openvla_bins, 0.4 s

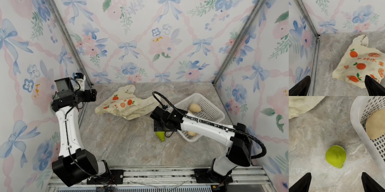R 116 186 786, -4 30 95, 100 1 4, 82. L -328 -21 742, 1 -24 97, 100 3 0, 91. Camera 865, -1 -64 -77

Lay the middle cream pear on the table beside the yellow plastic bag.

208 103 137 154 131 137 247 128 128 128 128 128 128 255
